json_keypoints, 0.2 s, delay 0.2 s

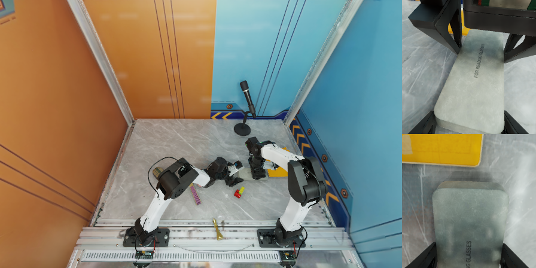R 309 -248 38, 2 -16 -99, -100 -3 -2, 65. L 306 -157 20, 21 -87 -44, -97 -23 -1, 67. Camera -133 54 880, 65 1 -76, 0 -100 0
{"right": {"points": [306.6, -228.2, 156.2, 351.6, -246.4, 38.6, 266.7, -249.0, 37.1]}, "left": {"points": [281.1, -52.2, 72.3, 264.1, -167.1, 19.2, 348.8, -146.9, 20.0]}}

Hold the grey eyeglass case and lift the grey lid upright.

{"right": {"points": [306.6, -228.2, 156.2, 349.9, -246.4, 38.5, 268.4, -248.9, 37.1]}, "left": {"points": [280.3, -51.1, 67.6, 255.9, -166.5, 12.8, 353.6, -143.1, 12.2]}}
